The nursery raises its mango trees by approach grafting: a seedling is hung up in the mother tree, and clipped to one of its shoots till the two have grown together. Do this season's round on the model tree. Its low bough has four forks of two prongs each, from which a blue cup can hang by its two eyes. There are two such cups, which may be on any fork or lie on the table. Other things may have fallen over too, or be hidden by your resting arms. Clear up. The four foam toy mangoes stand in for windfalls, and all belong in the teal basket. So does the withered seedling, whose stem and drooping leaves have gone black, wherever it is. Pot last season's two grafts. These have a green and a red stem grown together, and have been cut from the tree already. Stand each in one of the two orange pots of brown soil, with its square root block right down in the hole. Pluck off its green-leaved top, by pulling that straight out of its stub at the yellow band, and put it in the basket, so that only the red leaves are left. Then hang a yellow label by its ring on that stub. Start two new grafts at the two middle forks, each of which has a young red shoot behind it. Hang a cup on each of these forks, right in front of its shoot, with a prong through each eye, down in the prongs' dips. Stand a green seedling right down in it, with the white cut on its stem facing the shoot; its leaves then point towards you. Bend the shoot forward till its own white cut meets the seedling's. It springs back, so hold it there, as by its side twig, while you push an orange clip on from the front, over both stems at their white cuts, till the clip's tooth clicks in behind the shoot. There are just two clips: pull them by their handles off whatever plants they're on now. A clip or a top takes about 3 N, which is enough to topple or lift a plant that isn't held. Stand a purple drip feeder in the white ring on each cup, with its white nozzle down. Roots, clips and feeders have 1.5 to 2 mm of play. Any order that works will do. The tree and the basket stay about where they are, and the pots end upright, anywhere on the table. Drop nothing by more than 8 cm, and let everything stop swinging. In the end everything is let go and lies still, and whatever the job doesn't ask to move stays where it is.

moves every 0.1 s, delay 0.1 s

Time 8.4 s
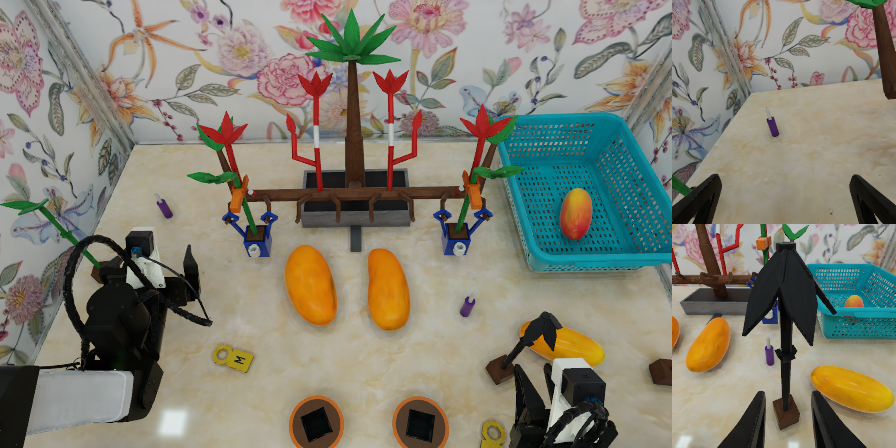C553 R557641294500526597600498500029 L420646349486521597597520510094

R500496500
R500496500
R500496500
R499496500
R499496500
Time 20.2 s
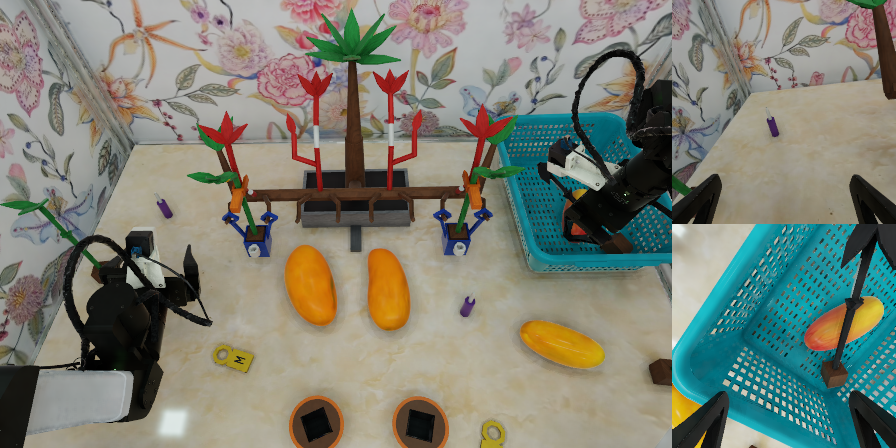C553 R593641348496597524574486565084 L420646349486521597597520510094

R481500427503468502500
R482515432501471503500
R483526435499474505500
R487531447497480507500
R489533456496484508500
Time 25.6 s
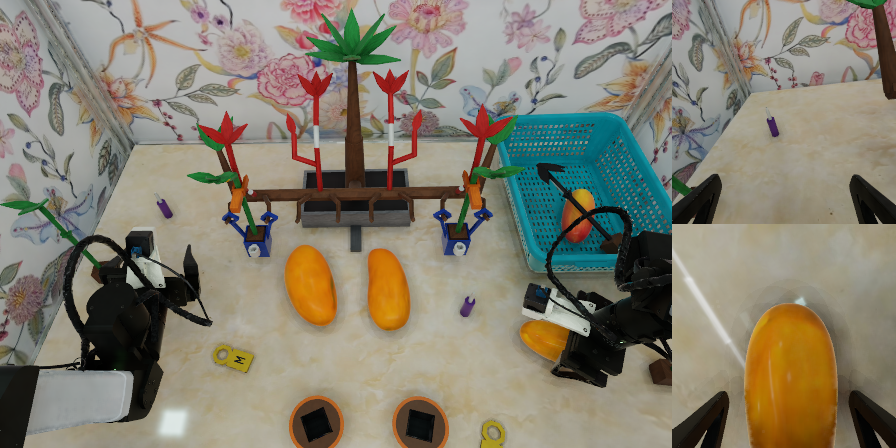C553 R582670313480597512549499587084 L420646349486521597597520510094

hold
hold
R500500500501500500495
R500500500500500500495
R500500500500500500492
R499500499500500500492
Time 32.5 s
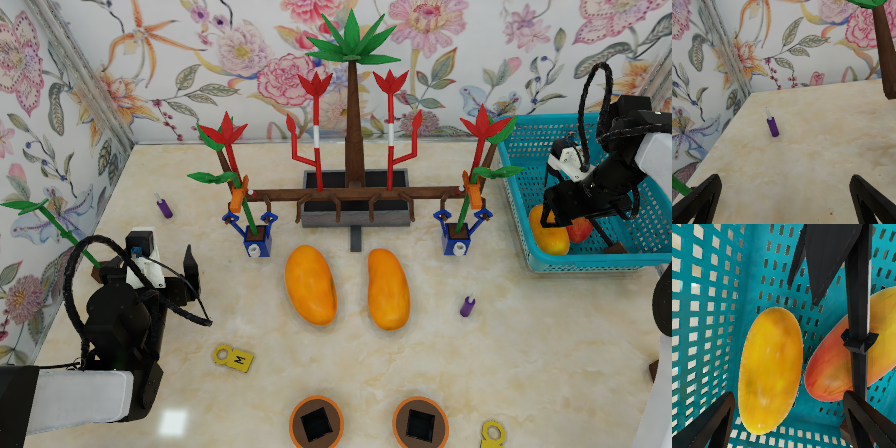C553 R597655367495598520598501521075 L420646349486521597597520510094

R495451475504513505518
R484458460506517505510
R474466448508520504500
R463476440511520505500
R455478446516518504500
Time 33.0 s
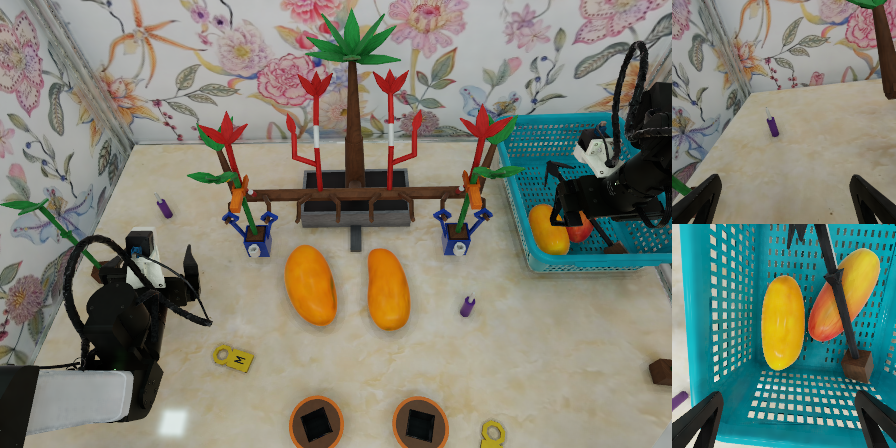C553 R591642351497596527600502504092 L420646349486521597597520510094

R450488449520516506500
R451497452522516507500
R448506457521513507500
R446510463521510507500
R439512478518506505500
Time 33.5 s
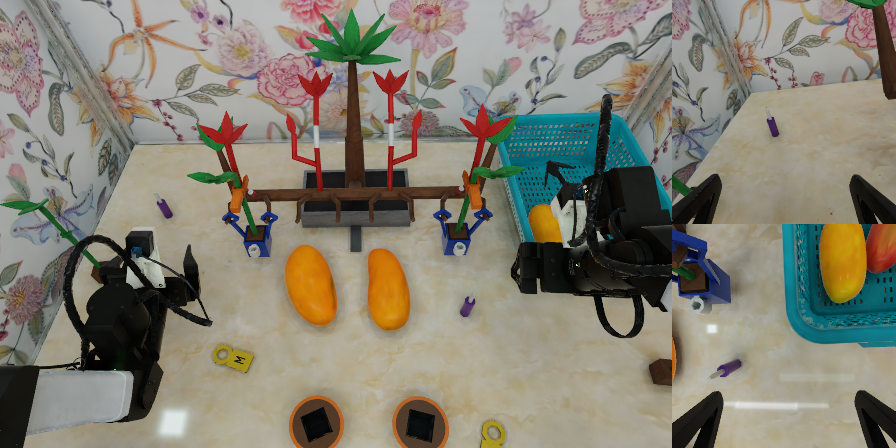C553 R567644327496589546600507496092 L420646349486521597597520510094

R434514487516504503500
R427506502517504502500
R423499510518504502500
R425502515518506501500
R427505516518506500500
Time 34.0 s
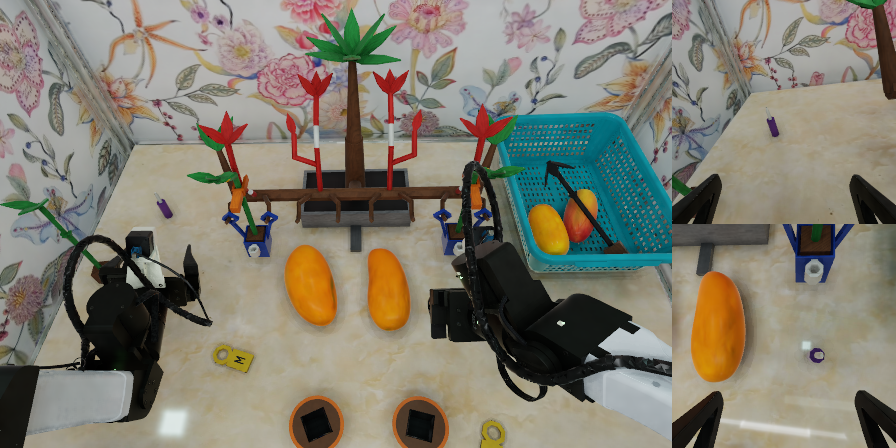C553 R535652322493581558600505506092 L420646349486521597597520510094

R439506519517507500500
R450509520515507500500
R470507519512508500500
R481505516509507499500
R492498511507505500500
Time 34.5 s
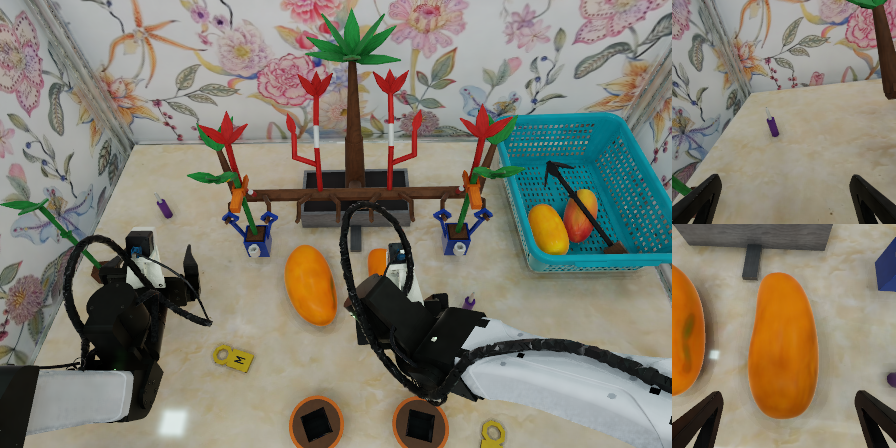C553 R516659326498575566600499505092 L420646349486521597597520510094

R495494508506504501500
R498493505505503502500
R499494504504502501500
R502497501502502500500
R505500499500501498500
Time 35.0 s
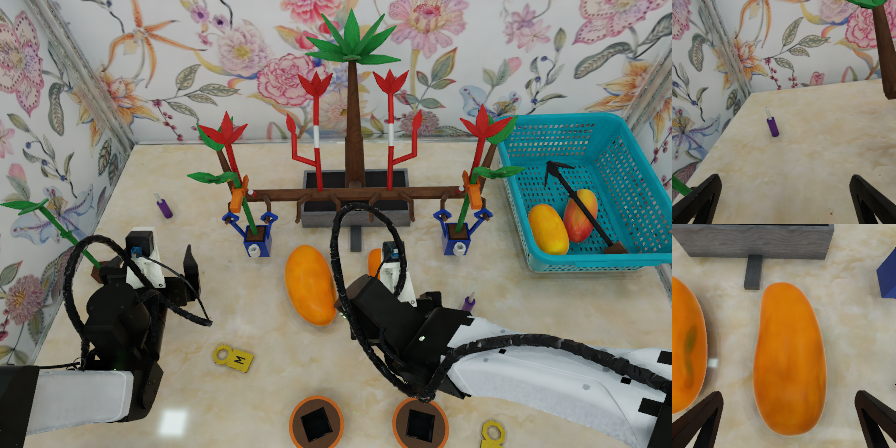C553 R515660328499573569600499502092 L420646349486521597597520510094

R505500499
R505500499
R504500499
R504500499
R504500499
R504500499
R504500499
R504500499
R504500499
R503499500
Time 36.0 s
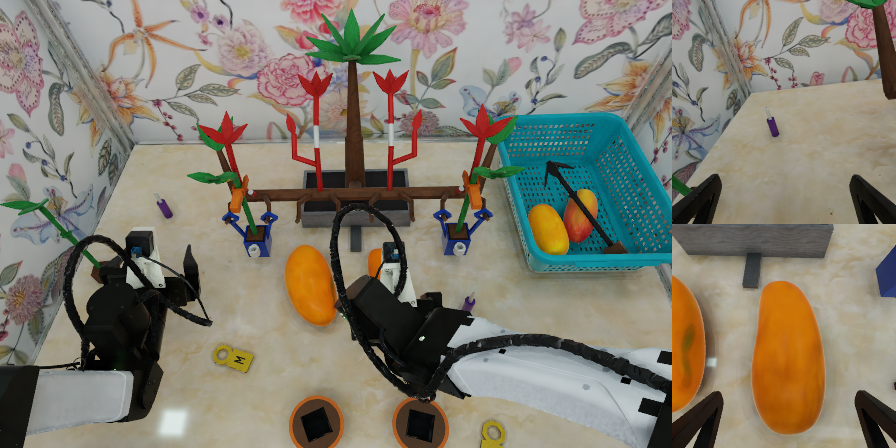C553 R515660328500573568600498502092 L420646349486521597597520510094

R503499500
R502499500
R502499500
R502499500
R502499500
R502499500
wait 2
R498505506501497502500
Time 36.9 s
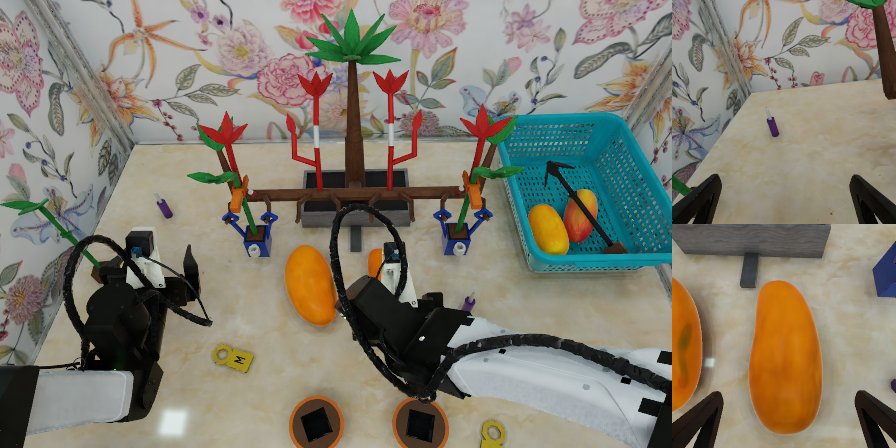C553 R516660328501573568600497502092 L420646349486521597597520510094

R493511513500494503500
R489511521501493505500
R486510527502494506500
R487514526501495504500
R488516524501495503500
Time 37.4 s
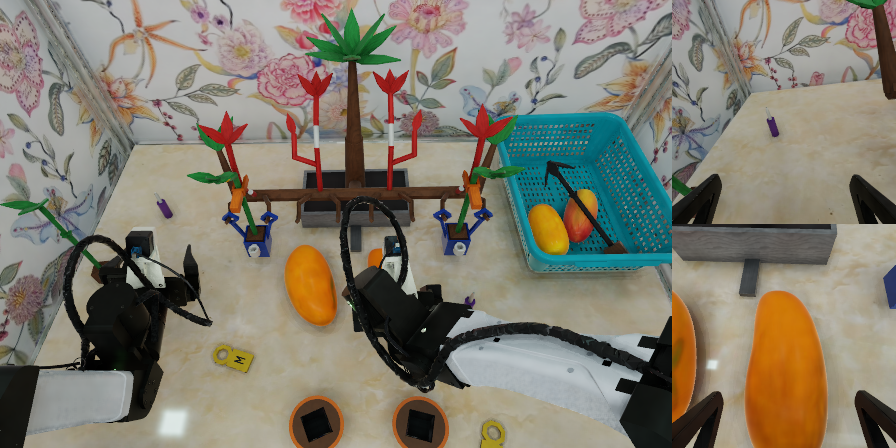C553 R516664334498572569600499504092 L420646349486521597597520510094

R489516521500496503500
R490514519500497503500
R489507514500497503500
R489501510501497503500
R489498507501497503500
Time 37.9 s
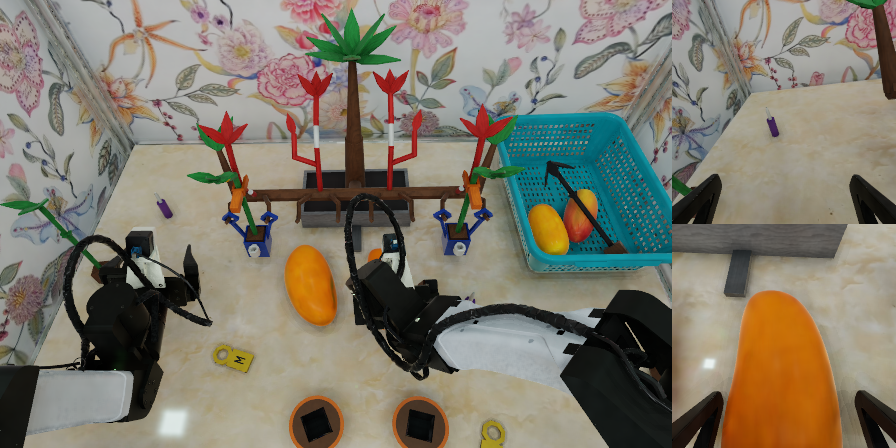C553 R516670339499573568600498504092 L420646349486521597597520510094

R490498506501497503500
R492499504500498502500
R495501502
R495501502
R495501502
R495501502
R495502502
R495501502
R496502501
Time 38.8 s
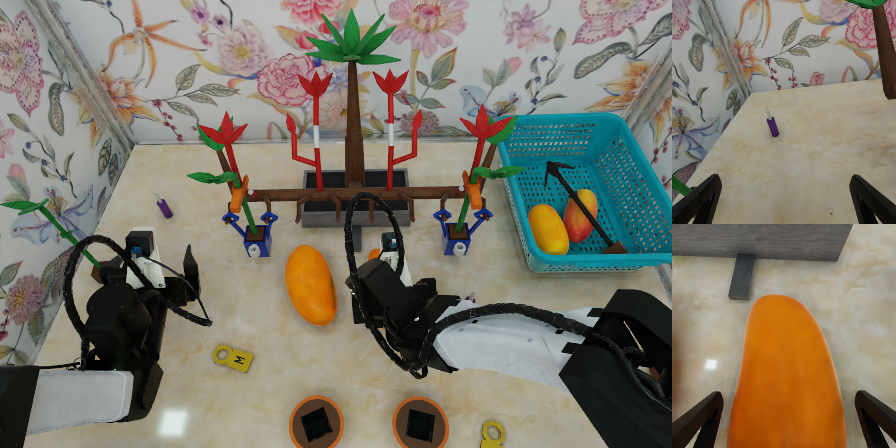C553 R515669339497572569600499505092 L420646349486521597597520510094

R497502501
R497502501
R498502501
R498502501
R498502501
R499502501
R499502501
R499502501
R499502501
R499502501
R499502501
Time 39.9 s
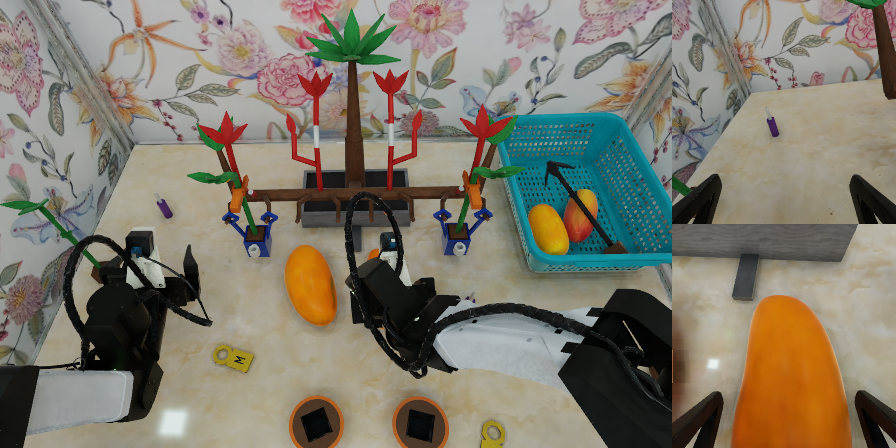C553 R515670339496573569600500506092 L420646349486521597597520510094

hold
hold
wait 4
R499499501500500499495
R500499500500500499495
R500499500500500499492
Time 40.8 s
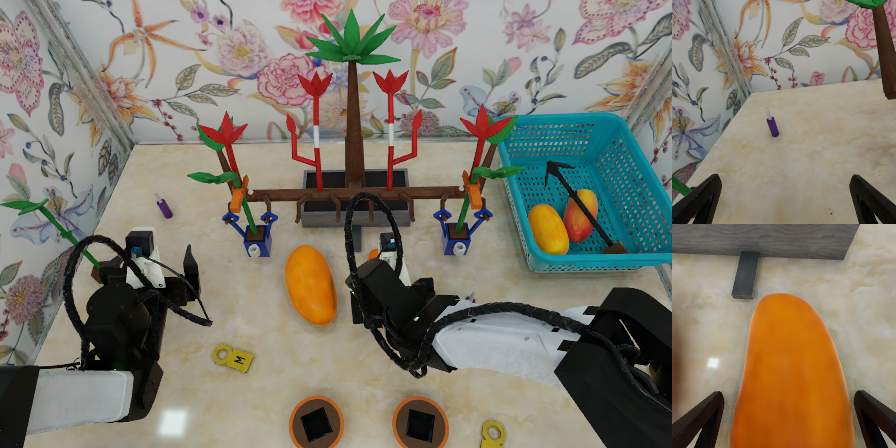C553 R514670340496573569600500506088 L420646349486521597597520510094

R501499499500500499492
R501499499500500499492
R501500499500500499492
R501500499500501499492
R501500499500501499492
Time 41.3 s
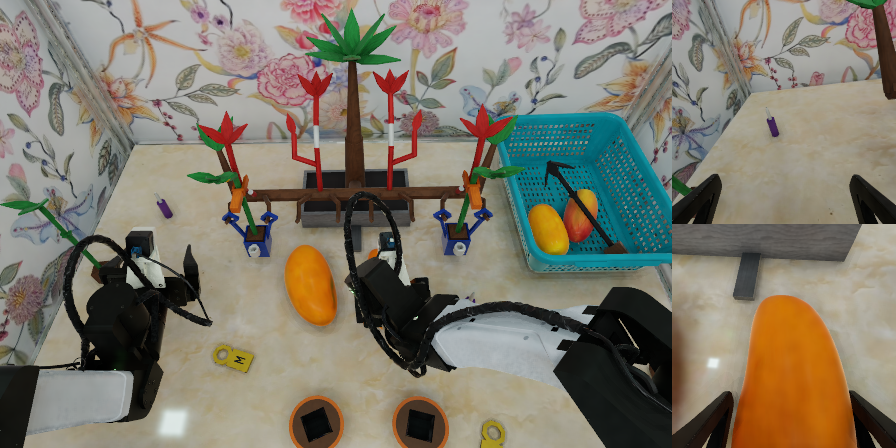C553 R514670340496573569600500506074 L420646349486521597597520510094

R501500499500501499492
R501499499500501499492
R501499499500501499492
R501499500500501499492
R501499500500501500495
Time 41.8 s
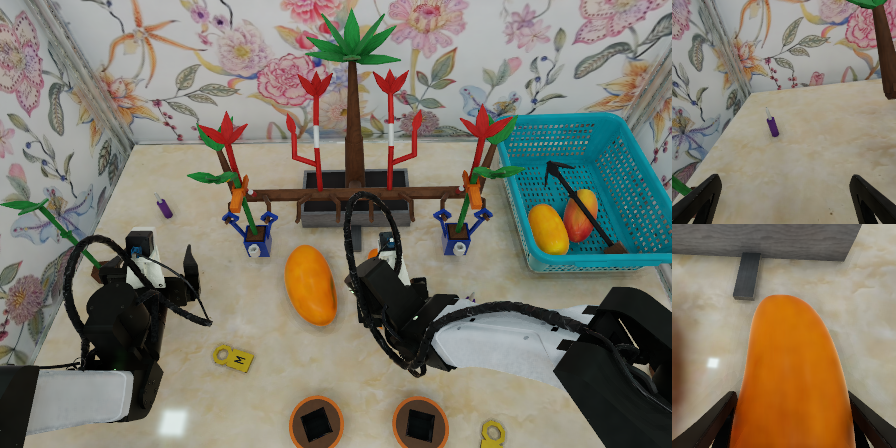C553 R514670340496573568600500506070 L420646349486521597597520510094

R501500500500501500506
R506490495498501497500
R511479491496501495500
R512462488495500497500
R511447487496499501500
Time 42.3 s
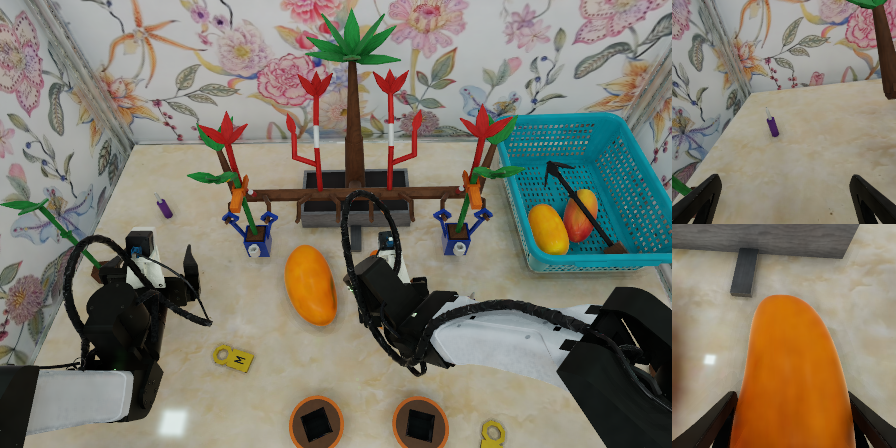C553 R516668338499576566600496506070 L420646349486521597597520510094

R529447477497500502500
R549458467496501501500
R567469463498505501500
R573475465500507501500
R573473478505512503500
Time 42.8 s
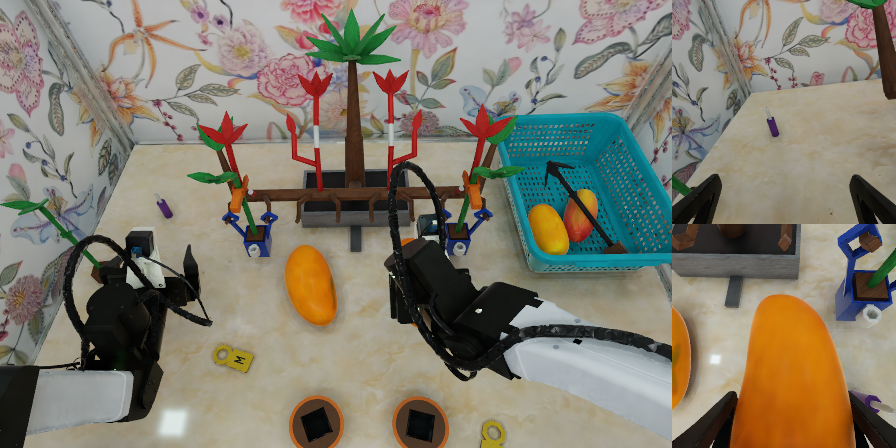C553 R532649329498574567600502501070 L420646349486521597597520510094

R572469490510515505500
R566463511512517507500
R560459527513518509500
R555470541509518506500
R552477550506516504500
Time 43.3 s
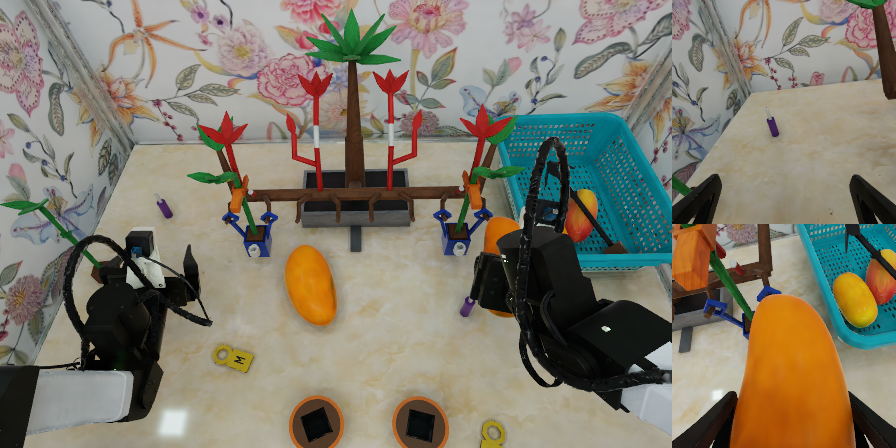C553 R561636333512565575596511475070 L420646349486521597597520510094

R549484558504514501500
R549489560502513499500
R547492561502511498500
R545493563503510497500
R546496564503510495500
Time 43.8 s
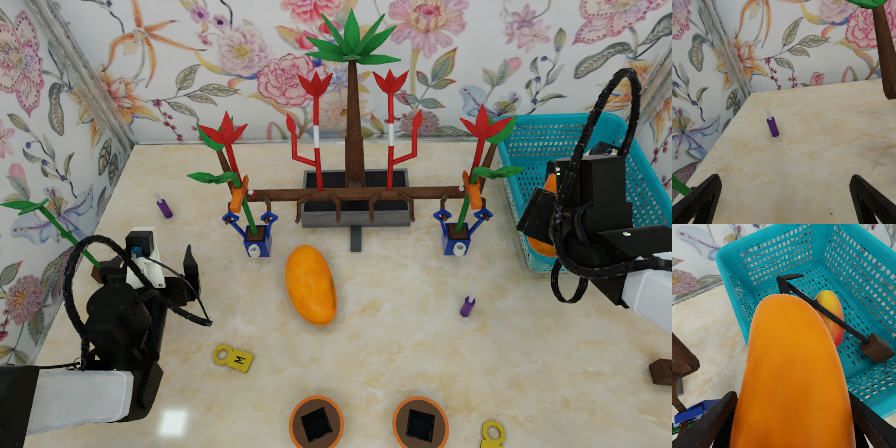C553 R584635356530566569588509453070 L420646349486521597597520510094

R547499564503510492500
R546501565504509491500
R546503564505509490500
R545504565506509490500
R544505565508509490500
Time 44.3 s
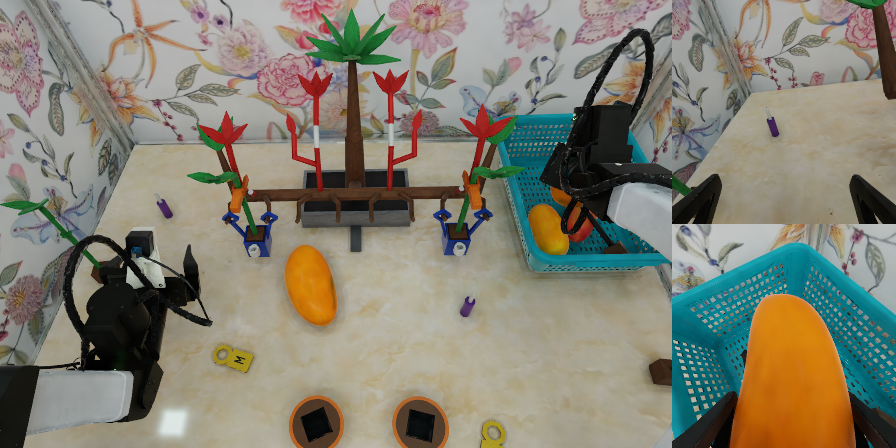C553 R601641380542564565583503444070 L420646349486521597597520510094

R542508563509508490500
R540510561511508491500
R532514549510506492500
R524516537510505494500
R513530516504503496500
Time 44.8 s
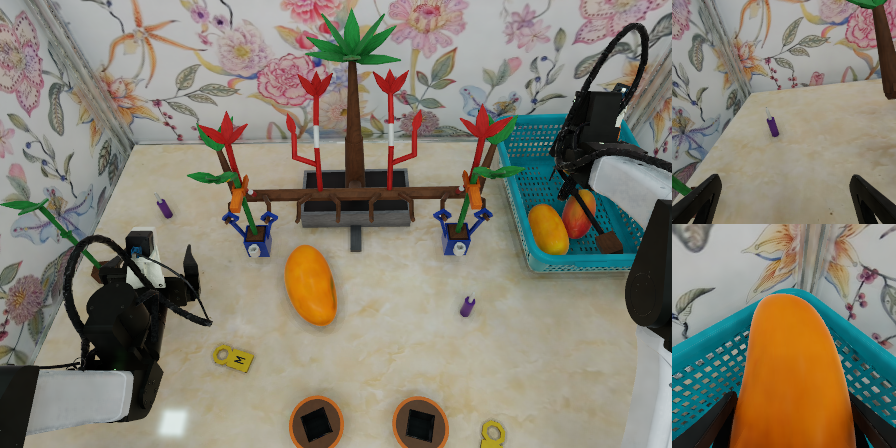C553 R617652404554554565577499436070 L420646349486521597597520510094

R505540503501502498500
R502537497499501499500
R501535494498501499500
R500525496498500499521
R500518496498500499521
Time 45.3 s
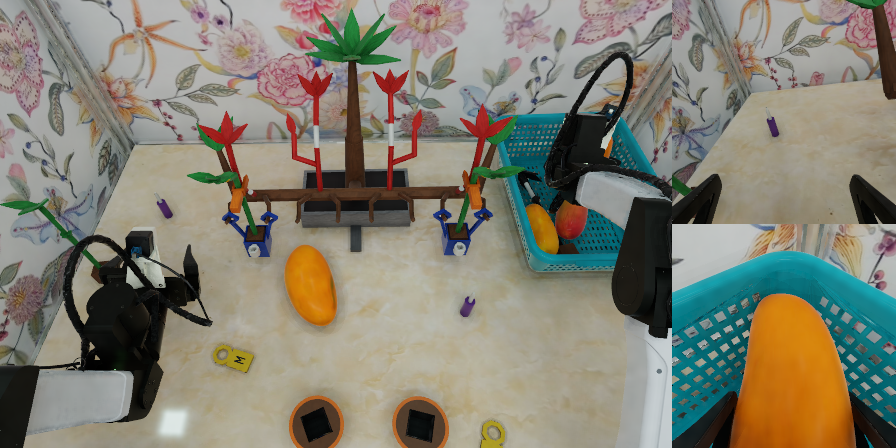C553 R619662405556553564576499435074 L420646349486521597597520510094

R500512496498500500514
R500508497
R500507497
R500507497
R500507497
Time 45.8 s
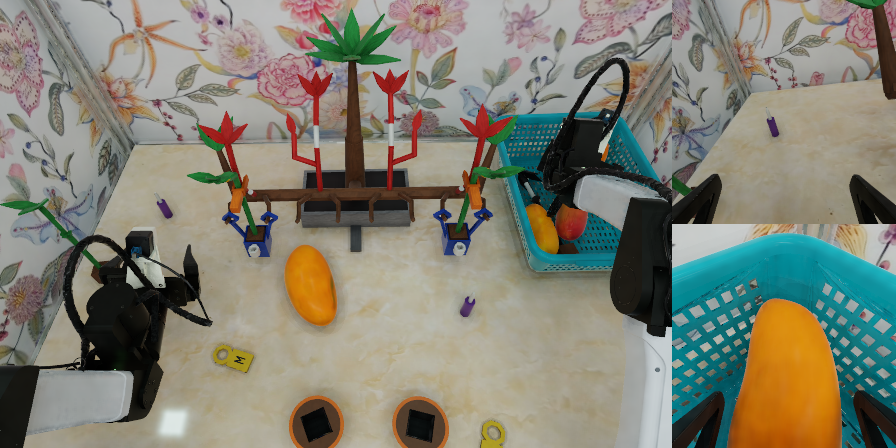C553 R619664404556553564576498435091 L420646349486521597597520510094

R500507497
R498502499500500500500
R497498501501500501500
R497498501
R497498501
R498498500
R498498500
R498498500
R497498501
R498498500
R499498500
R499498500
R498498500
R498498500
R499498500
R499498500
R492486492503501500500
R486474485505502501500
R479470476505502502500
R472459474506500502500
R466459469505497506500
R465464465502495510500
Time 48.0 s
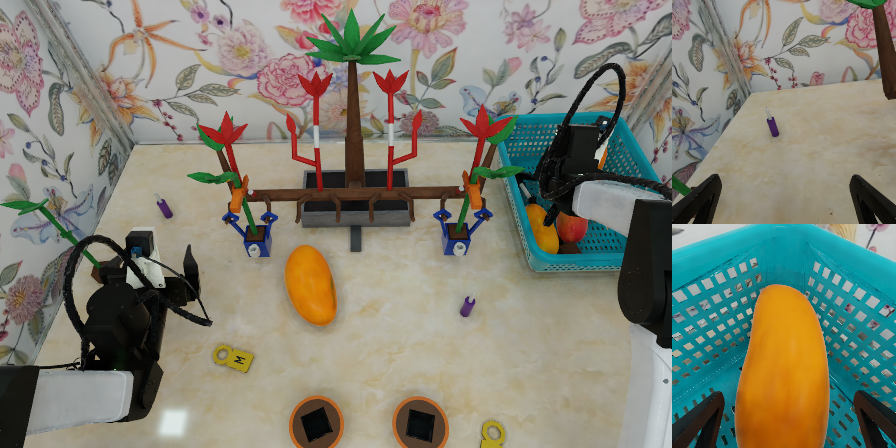C553 R611661396554556563577498436091 L420646349486521597597520510094

R466461453502493513500
R466458443502492514500
R461460434502491513500
R456461434503490511500
R450471435503487510500
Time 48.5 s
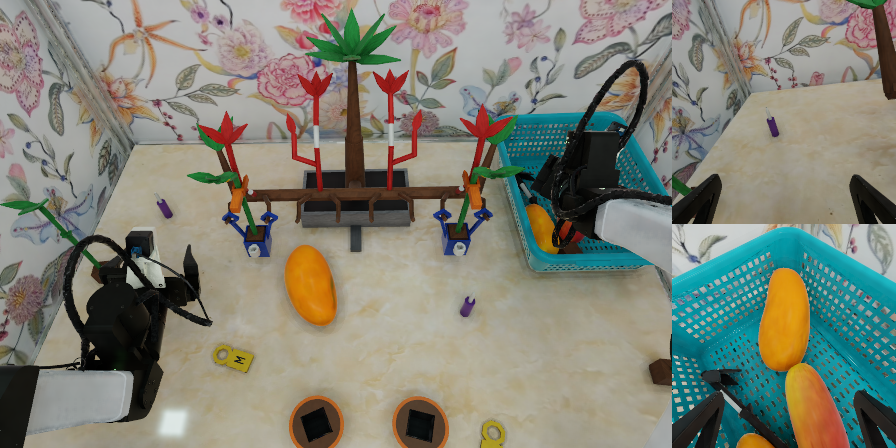C553 R599647374540560569582510443091 L420646349486521597597520510094

R448480435502486508500
R446487435501485507500
R445490436501484506500
R442494440501483505500
R441499443501482504500
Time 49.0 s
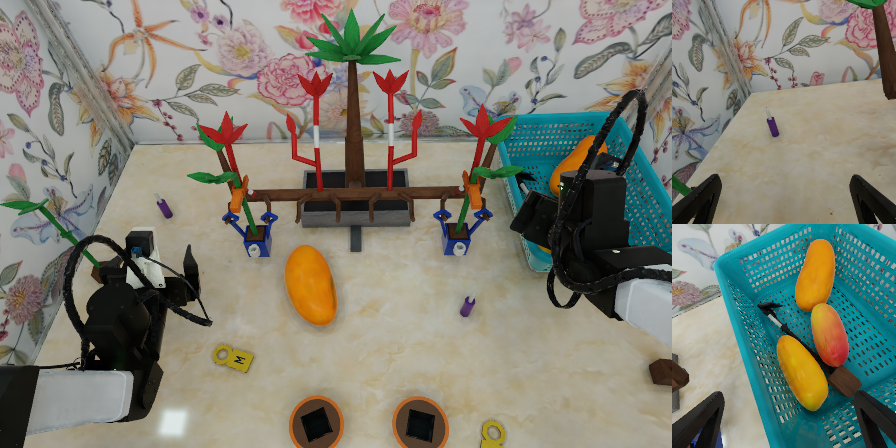C553 R579640352523560576590517459091 L420646349486521597597520510094

R439506449499481502500
R438512453498482501500
R434511464496482500500
R431509472495482499500
R431510478494483498500
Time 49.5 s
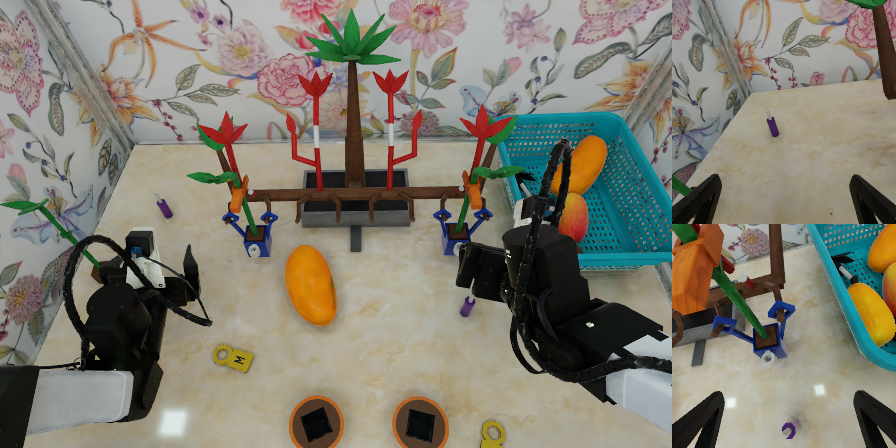C553 R548642335496562578598518491091 L420646349486521597597520510094

R429511482493484496500
R428512486494486495500
R428512488494487495500
R429513491495489494500
R430514493496490493500
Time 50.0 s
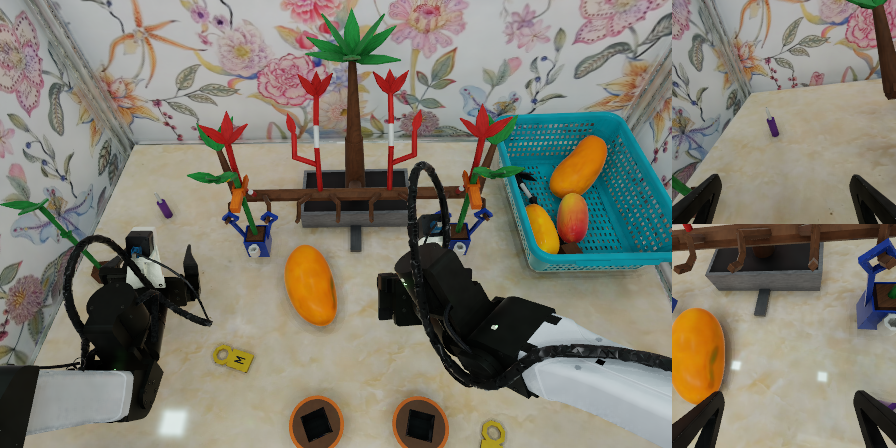C553 R516648331481570569598512515091 L420646349486521597597520510094

R431515495498492493500
R433518497500493493500
R446520500501495493500
R458520503502496493500
R474515504502498494500
